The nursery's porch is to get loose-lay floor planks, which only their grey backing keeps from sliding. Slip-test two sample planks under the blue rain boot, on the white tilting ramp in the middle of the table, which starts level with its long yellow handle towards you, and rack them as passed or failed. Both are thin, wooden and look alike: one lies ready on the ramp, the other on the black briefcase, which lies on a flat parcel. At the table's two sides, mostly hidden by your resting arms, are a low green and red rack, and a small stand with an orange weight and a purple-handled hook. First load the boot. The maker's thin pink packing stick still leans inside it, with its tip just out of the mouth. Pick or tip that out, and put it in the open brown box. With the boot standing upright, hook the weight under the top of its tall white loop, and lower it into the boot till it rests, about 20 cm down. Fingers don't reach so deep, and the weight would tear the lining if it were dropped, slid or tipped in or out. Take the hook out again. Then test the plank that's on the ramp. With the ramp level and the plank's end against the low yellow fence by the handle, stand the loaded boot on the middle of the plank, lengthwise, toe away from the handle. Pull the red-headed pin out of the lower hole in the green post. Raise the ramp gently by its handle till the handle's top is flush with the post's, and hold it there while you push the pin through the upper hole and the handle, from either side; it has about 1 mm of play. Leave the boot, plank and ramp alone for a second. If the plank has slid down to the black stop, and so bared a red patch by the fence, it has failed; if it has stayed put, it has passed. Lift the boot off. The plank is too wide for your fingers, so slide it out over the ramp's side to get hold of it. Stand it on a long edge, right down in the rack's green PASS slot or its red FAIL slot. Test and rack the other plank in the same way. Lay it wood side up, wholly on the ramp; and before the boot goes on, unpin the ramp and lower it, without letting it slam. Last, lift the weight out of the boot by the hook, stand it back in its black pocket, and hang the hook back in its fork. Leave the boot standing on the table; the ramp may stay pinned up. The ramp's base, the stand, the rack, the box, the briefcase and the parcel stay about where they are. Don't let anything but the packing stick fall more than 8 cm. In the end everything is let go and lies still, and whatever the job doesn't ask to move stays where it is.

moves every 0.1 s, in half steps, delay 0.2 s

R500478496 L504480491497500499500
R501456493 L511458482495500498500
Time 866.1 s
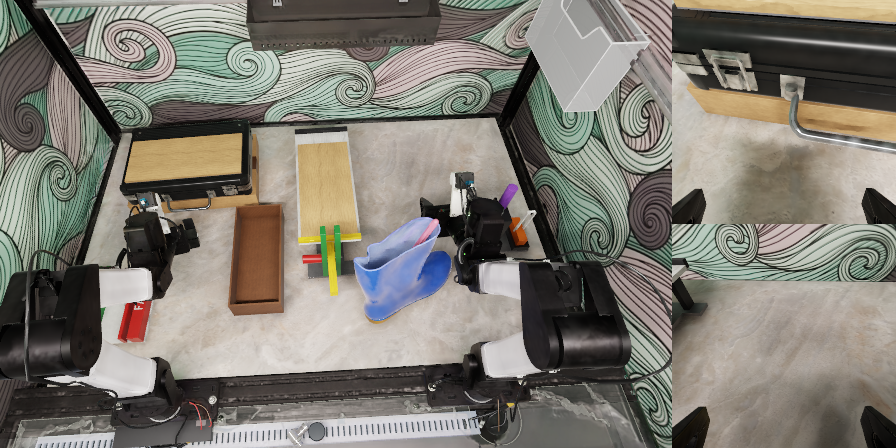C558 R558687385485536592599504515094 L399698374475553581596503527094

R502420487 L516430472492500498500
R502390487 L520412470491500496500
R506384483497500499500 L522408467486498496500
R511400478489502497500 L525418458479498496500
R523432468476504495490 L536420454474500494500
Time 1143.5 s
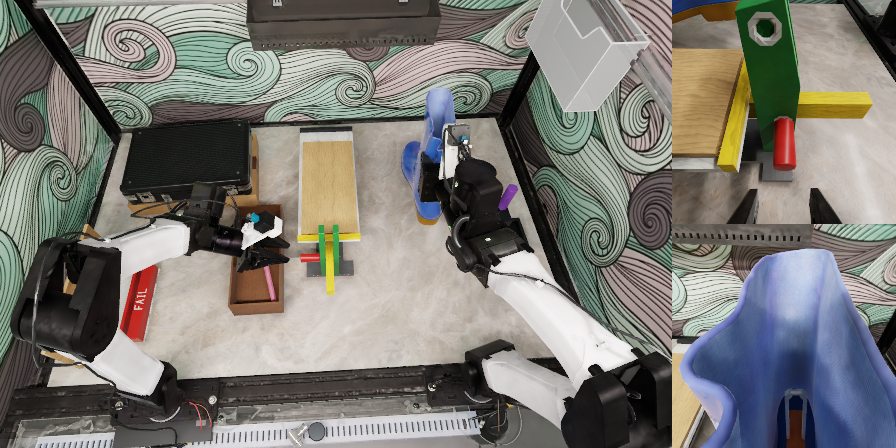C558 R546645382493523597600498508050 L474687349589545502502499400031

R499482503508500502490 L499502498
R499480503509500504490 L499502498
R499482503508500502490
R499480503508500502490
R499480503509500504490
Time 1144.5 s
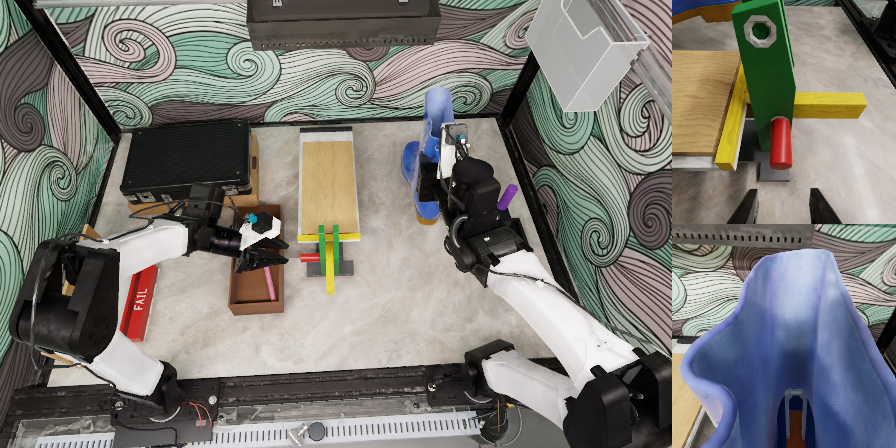C558 R543641381493523597600496508050 L474687349590544501502499400031

R417430503503508505490
R424472504497512502490
R428506506491514496490
R428516506490516494490
R426512503493516495490
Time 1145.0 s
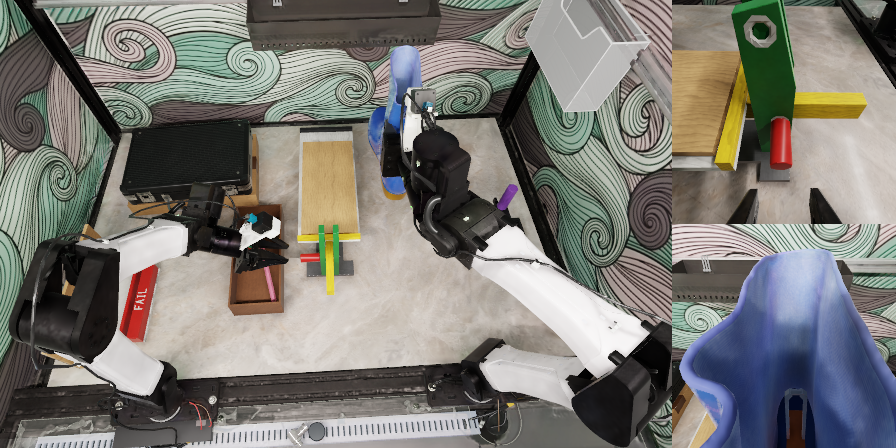C558 R523623380490516598599500510050 L474687349590544501502499400031

R426504503496514498490
R426498503498514501490
R440500504501514502490
R448508506500514500490
R457516508499514498490
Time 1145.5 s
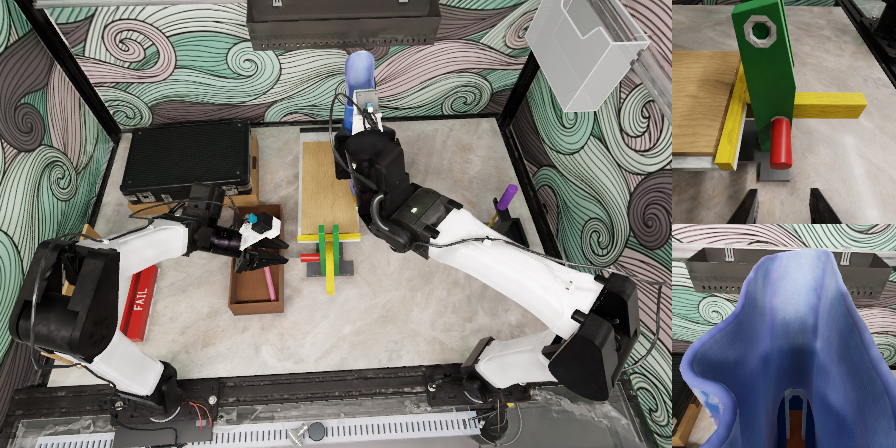C558 R505624380491518598600498509050 L474687349590544501502499400031

R462518510499514498490
R470514508499512498490
R475510505500510500490
R480506505500510500490
R484506504502510499490
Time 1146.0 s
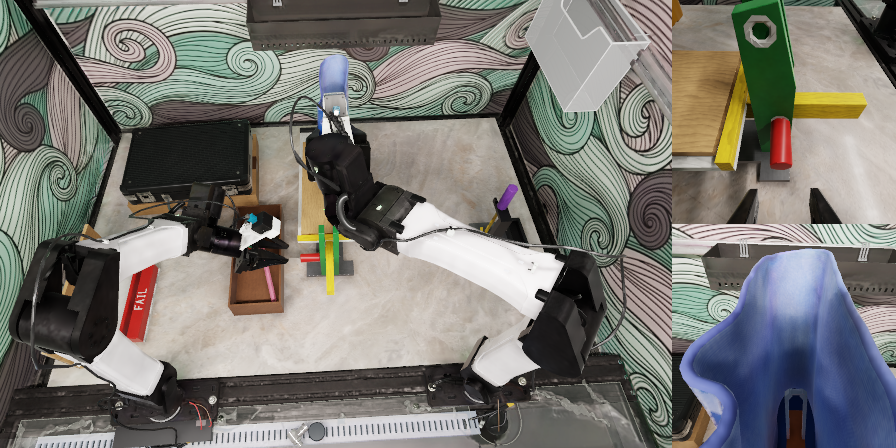C558 R496627381493519598600498508050 L474687349590544501502499400031

R484508504502510499490
R484510504501510497490
R484512504499510498490
R484510504499510498490
R490510503499510498490
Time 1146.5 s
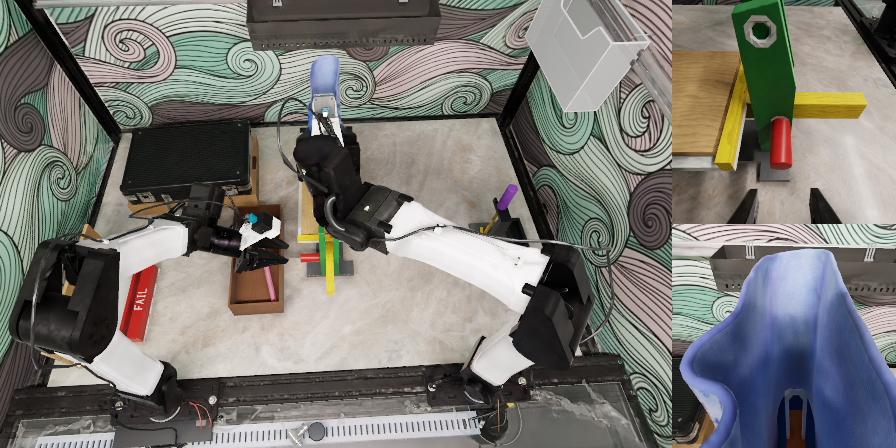C558 R493627381493518598600498507050 L474687349590544501502499400031

R497508502499510498490
R502510503498510497490
R504510502500510496490
R504510502500508496490
R502512503500508496490
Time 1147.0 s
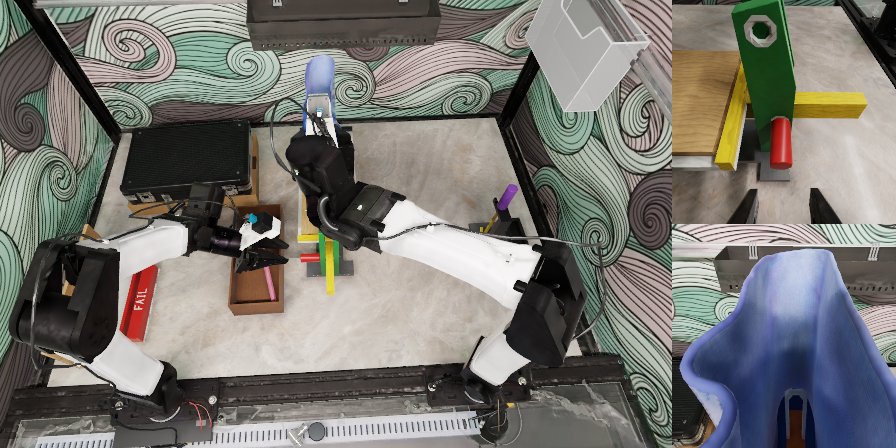C558 R491627381493518598600499507050 L474687349590545501502499400031

R502510503498508497490
R501508502498506497490
hold
R502502496
R502504496
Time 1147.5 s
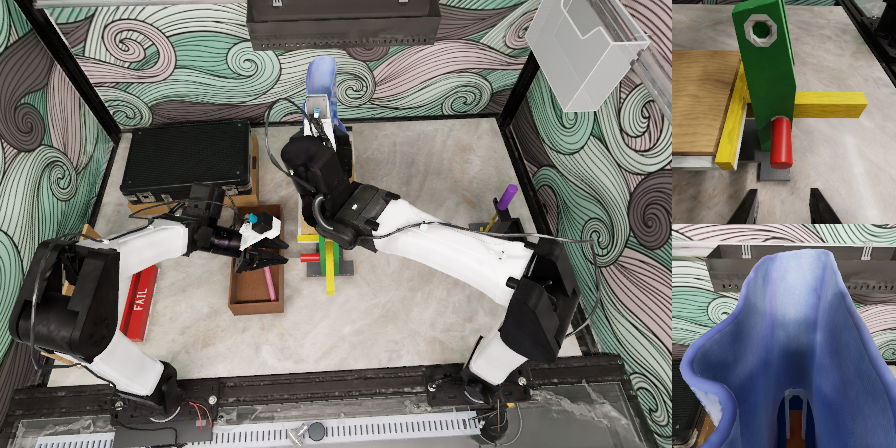C558 R491628382497517598600499503050 L474687349589545501502499400031

R503504498
R502504499
hold
hold
hold
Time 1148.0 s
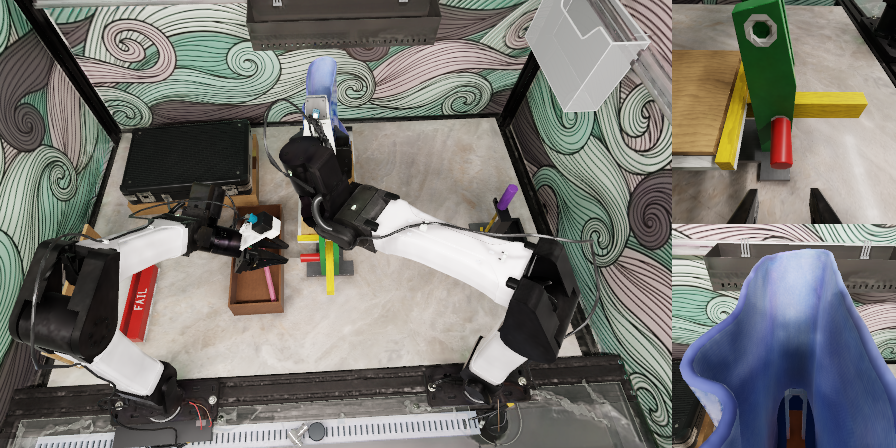C558 R491628382498518598600498503050 L474687349589545501502499400031

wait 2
R495510496500498500490
R491522492
R488532486503496501490
R488540486
R491542489
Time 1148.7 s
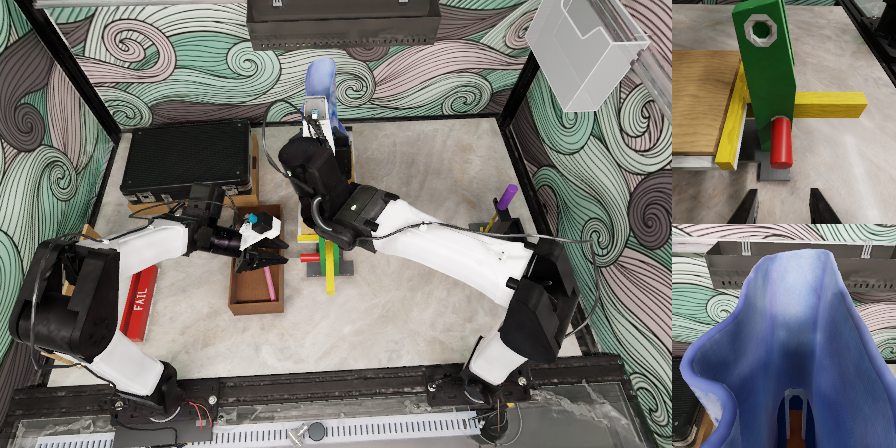C558 R490629381497518598600498503050 L474687349589545501502499400031

R498536492
R502528495
R502526495
R502526492
R503526489
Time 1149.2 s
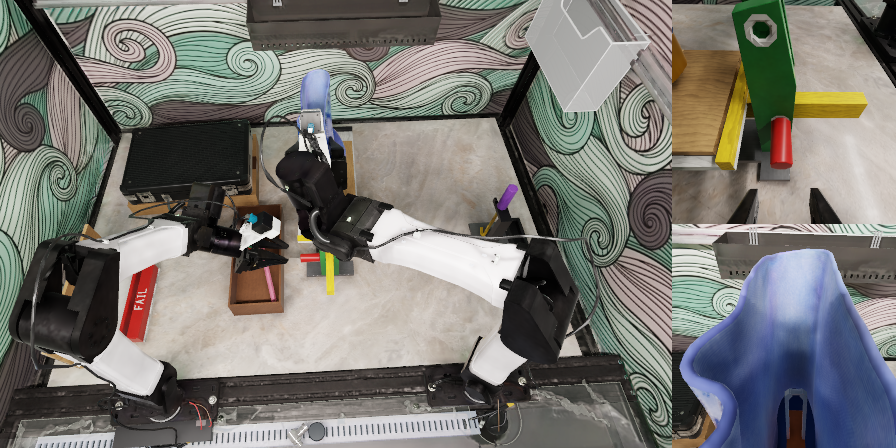C558 R489633379496518598600497505050 L474687349589545501502499400031

R505524488
R507522487
R508518491
R509514492
R511510496
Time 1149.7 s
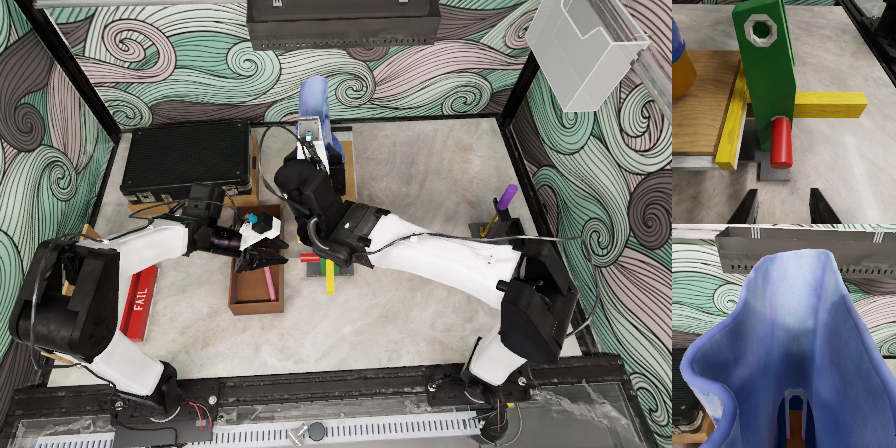C558 R488636377495518598600497505050 L474687349589545501502499400031

R510510497
R510510497
R511510496
R509508495
R507500496
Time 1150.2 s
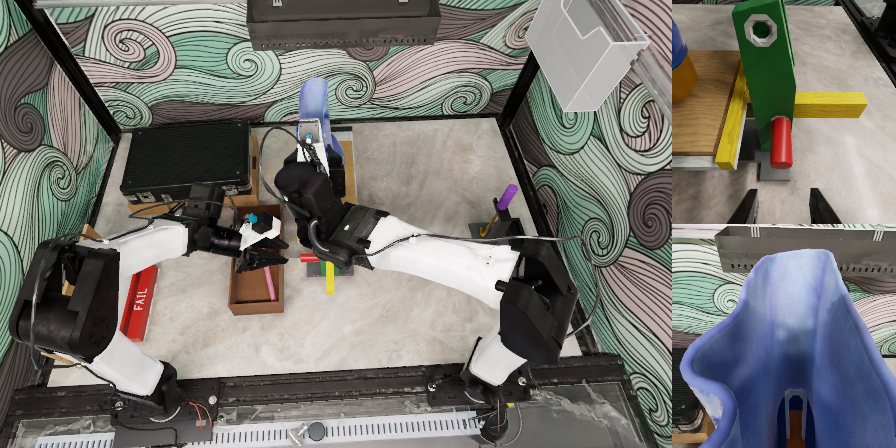C558 R488637377496518598600497505050 L474687349589545501502499400031

R505498497
R505498497
R503498498
hold
hold
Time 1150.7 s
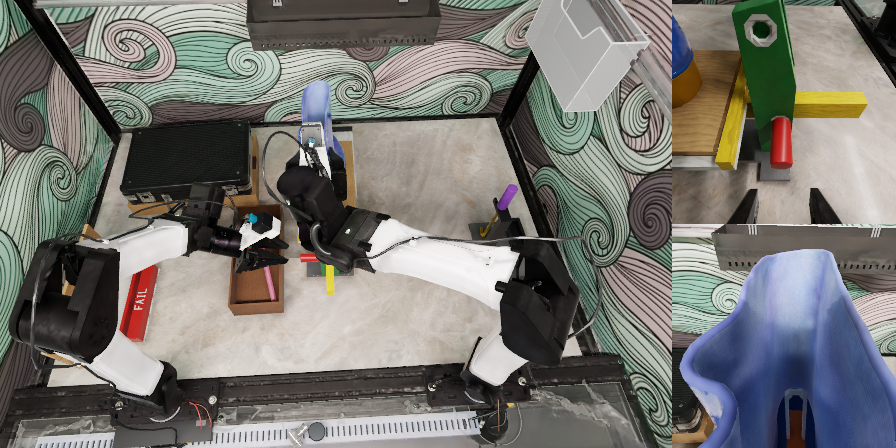C558 R489637377496517598600498504050 L474687349589545501502499400031

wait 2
R500502500
R500506500
R500510500496498498490
R499512498
R500512496
R499514494495498498490
R499514494495498498490
R498514497495498498490
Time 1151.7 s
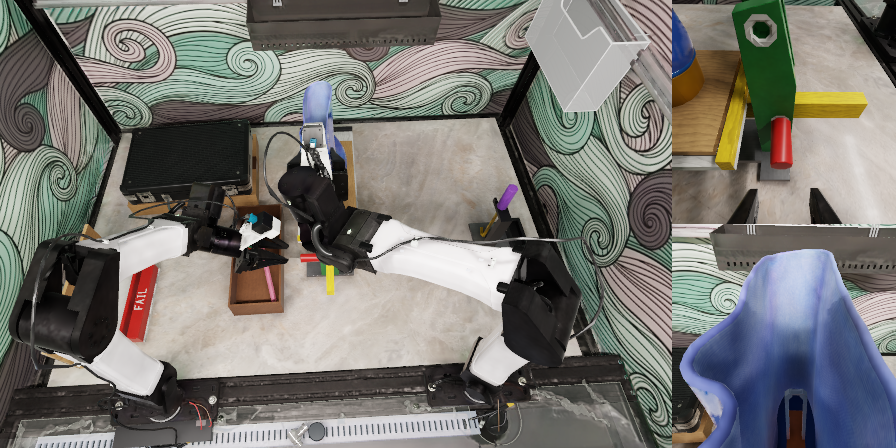C558 R490637377496517598600498504050 L474687349589545501502499400031

R496514498494498497490
R496514498495498496490
R495514498495498496490
R495514498495498496490
R495514498495498496490
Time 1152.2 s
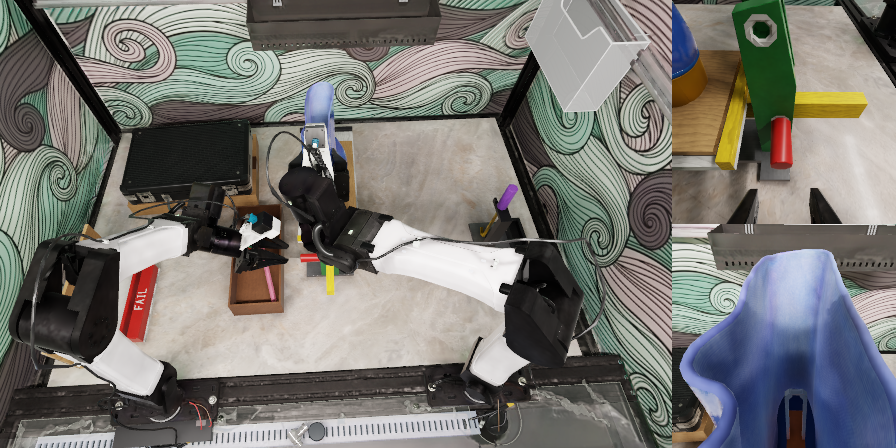C558 R490637376497518598600499504050 L474687349589545501502499400031

R495512498495498496490
R495512498495498496490
R495512498497498495490
R495512498496498493490
R495512498497498495490
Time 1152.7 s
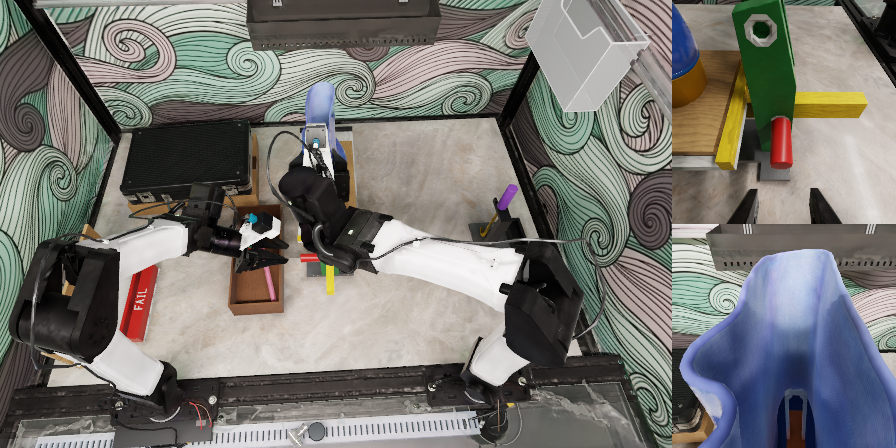C558 R490637376497518598600500503050 L474687349589545501502499400031

R496512500497498495490
R496512500
R496512500
R496512500
R496510500
R496510500
R496510500
R497510502
R497510502
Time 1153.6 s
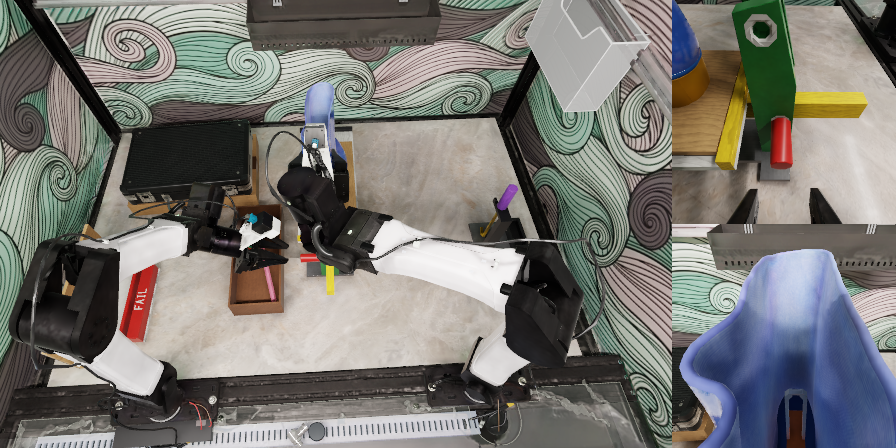C558 R490637376497518598600499503050 L474687349589545501502499400031

R497510502
R497510499
R496510498
R497510495
R499510494
R498510492498498497514
R498510492496498498510
R499510489496498498528
R505512488496500498518
R509512467496500498511
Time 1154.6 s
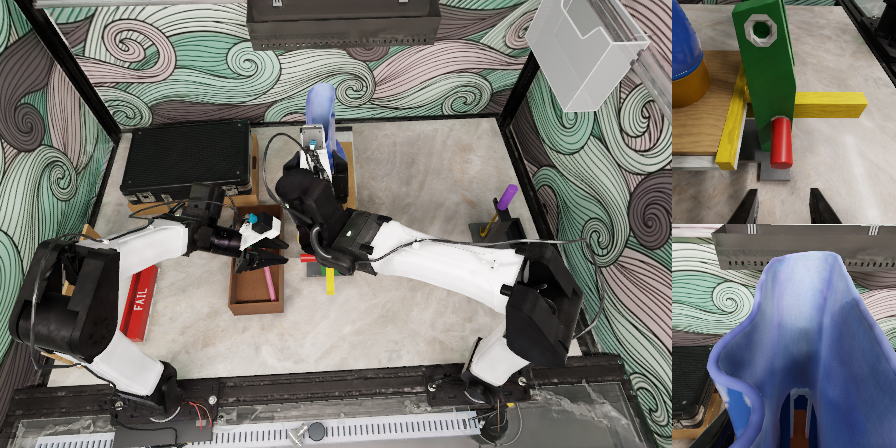C558 R489637375496518598600499504064 L474687349589545501502499400031

R512512445
R518510423498504497500
R526518416497508495500
R525536415493508492500
R524550417490508490500
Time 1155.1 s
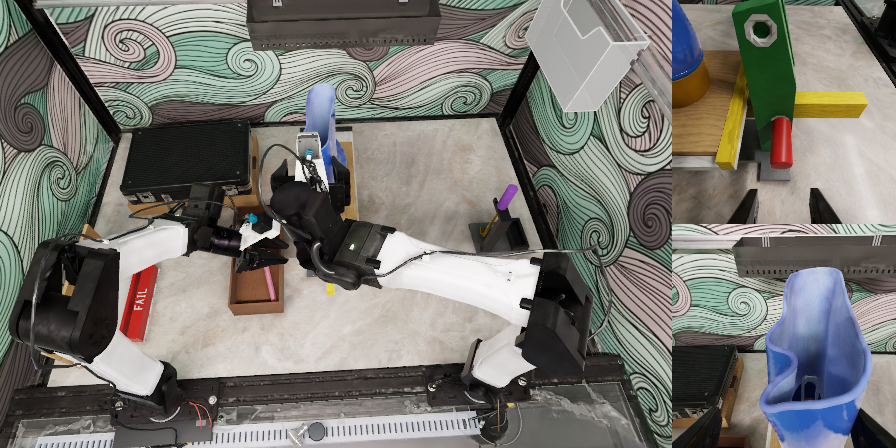C558 R486631363491516598600502509078 L474687349589545501502499400031

R530556447490510487500
R525576458487510489493
R518594467485508490493
R509610458482504492495
R508598470485504490500
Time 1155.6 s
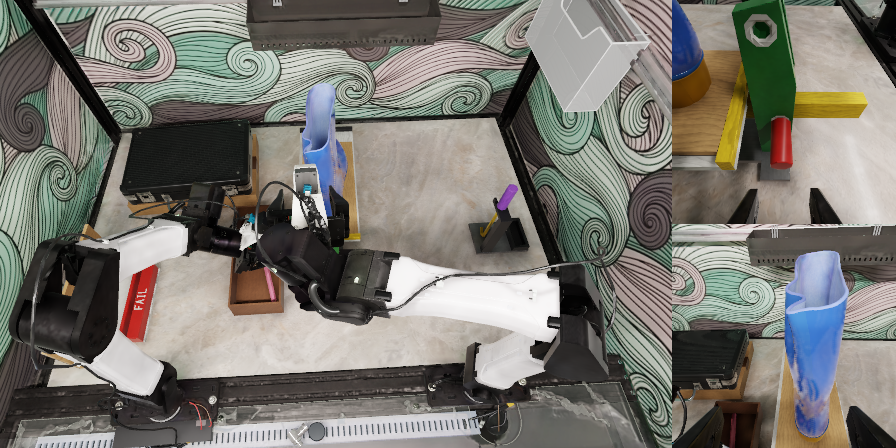C558 R486634350489520597599504511072 L474687349589545501502499400031

R512608473483506487492
R516616471482506485492
R514628460479504484500
R516614468482504485500
R523614468482506485492
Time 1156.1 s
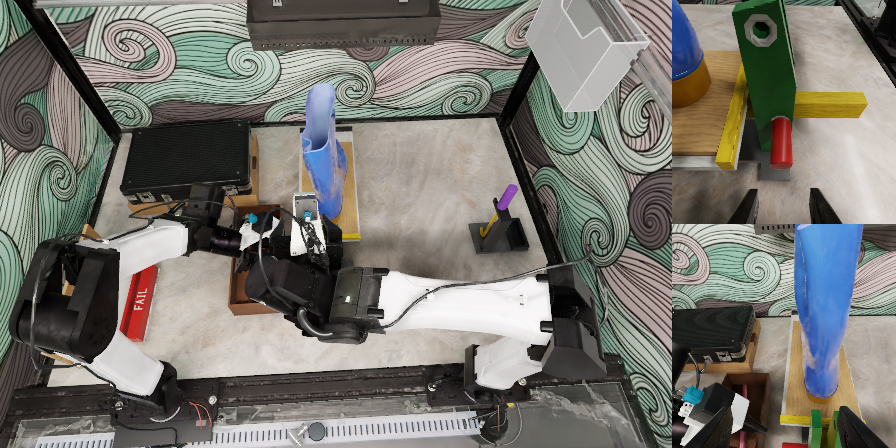C558 R484645341486528595599507513065 L474687349589545501502499400031

R530616464480506486492
R533626454478506482495
R533610465483506482500
R545608465485510481491
R555606464485514481492
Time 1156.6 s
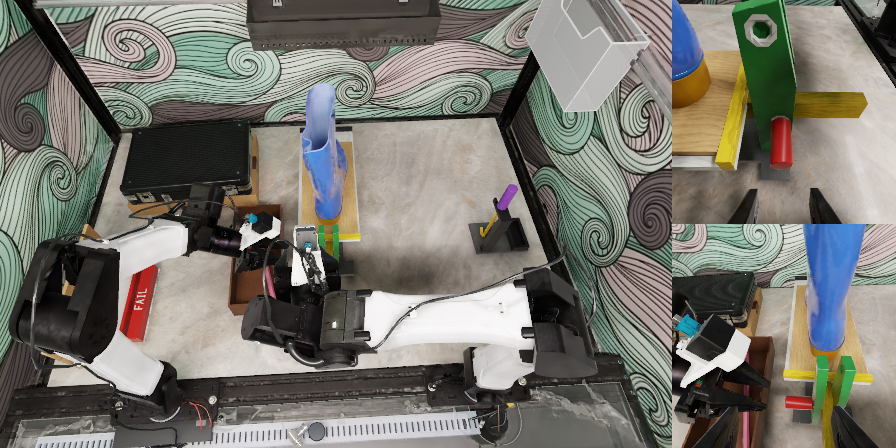C558 R483657334485537592599508513057 L474687349589545501502499400031

R560610457484514479500
R566614463487514477493
R573608475489516476493
R572596485493516479500
R566582490495516480500
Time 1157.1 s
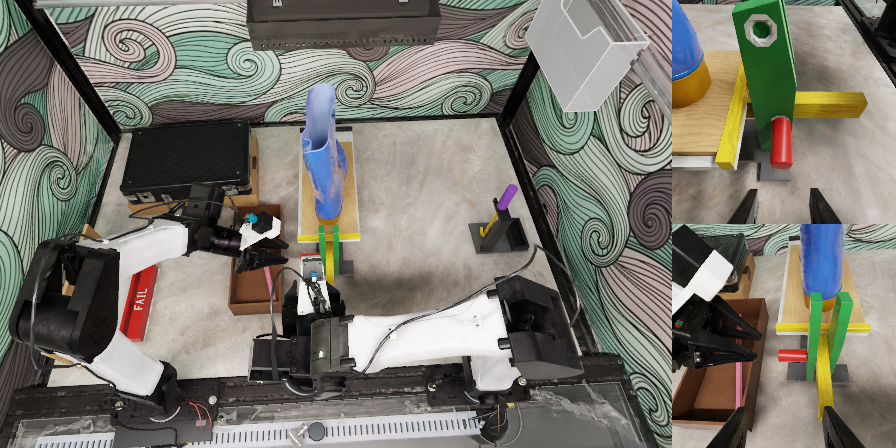C558 R486670325487545589599508510045 L474687349589545501502499400031

R557566495498512480500
R551560505500510479500
R548556512500508479500
R544556517502506478500
R540554519501506481500
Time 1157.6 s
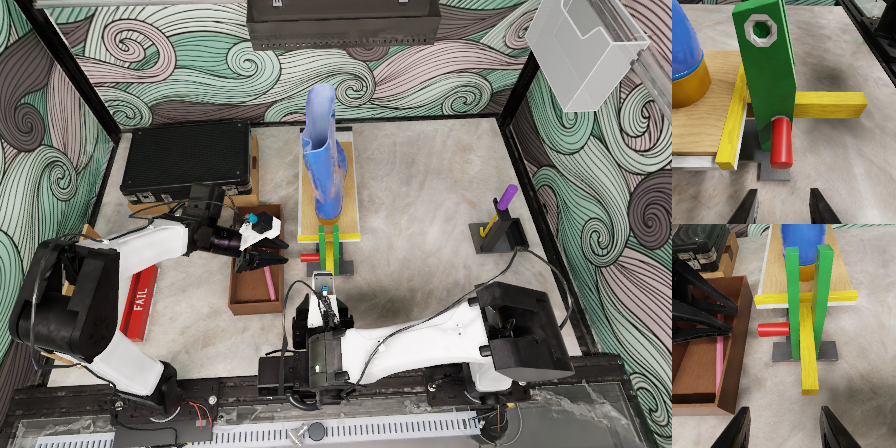C558 R490678322492548587600507506043 L474687349589545501502499400031

R538554518501506481500
R537552521502506478500
R539552520502506478500
R540548519502506478500
R541542516502504478500
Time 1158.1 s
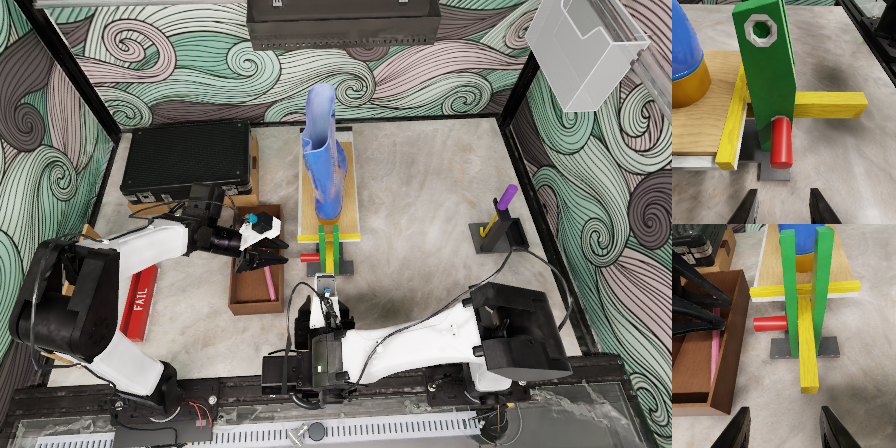C558 R490682323491548587600509505043 L474687349589545501502499400031

R540538514502504478500
R542536513502504476500
R542534513501506477500
R542534513501506477500
R538530511502504478500
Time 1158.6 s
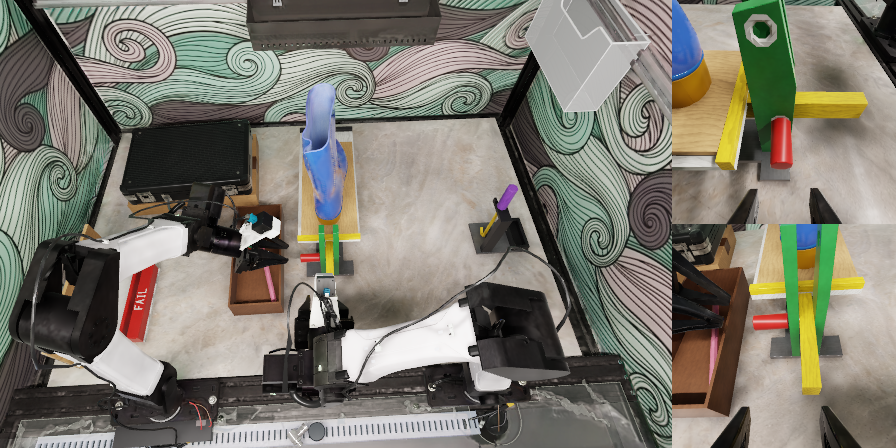C558 R491684324492548587600508505043 L474687349589545501502499400031

R528520505501502486500
R514508501501502493500
R505500502
hold
R498496501
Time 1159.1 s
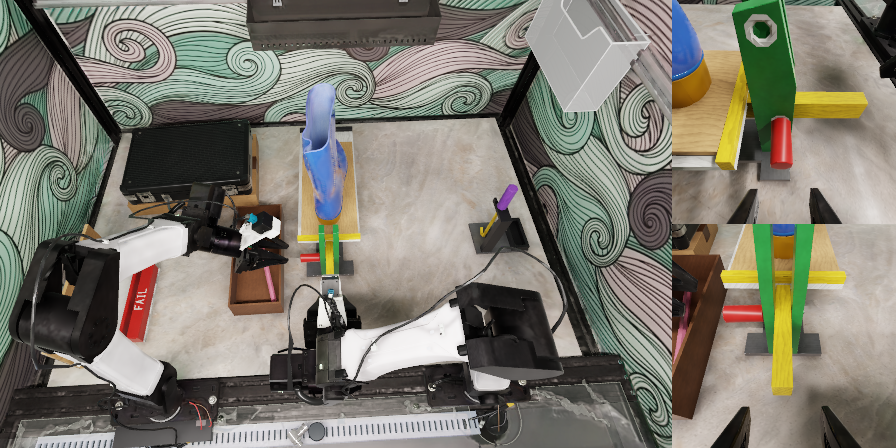C558 R496688325498549587600498504043 L474687349589545501502499400031

R496496500
R496496500
R496496500
R496496500
R496496500
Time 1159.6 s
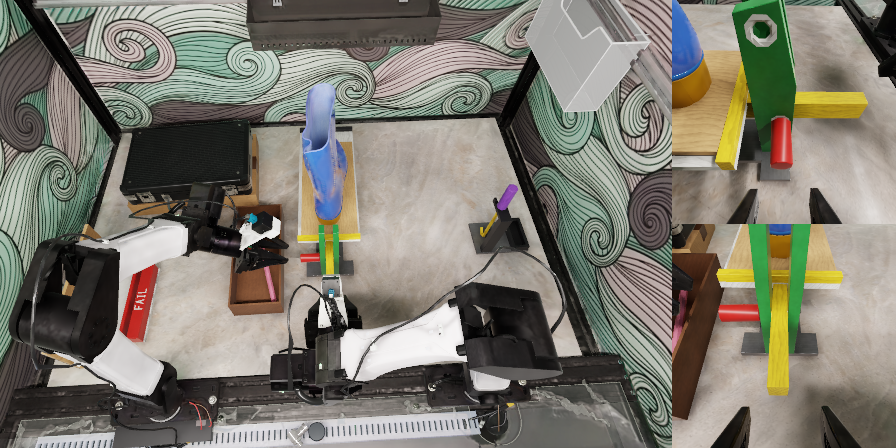C558 R496688325498549587600498503043 L474687349589545501502499400031

R496496500
R496498500
hold
hold
hold
